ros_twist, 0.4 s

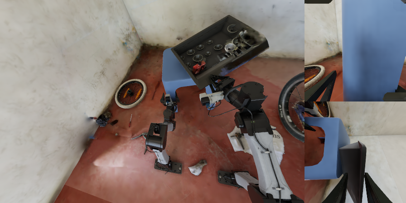R 381 -54 502, 77 63 -4, 4 0 100, 40. L 482 208 243, 96 11 25, 12 -99 -1, 90. Camera -15 -5 998, 46 37 -81, 18 -93 -32

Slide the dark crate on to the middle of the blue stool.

right_twist: {linear: {x: 0.001, y: 0.000, z: 0.001}, angular: {x: 0.00, y: 0.00, z: -0.01}}
right_gripper: {position: 0.040}
left_twist: {linear: {x: 0.000, y: 0.000, z: 0.000}, angular: {x: 0.00, y: 0.00, z: 0.00}}
left_gripper: {position: 0.091}
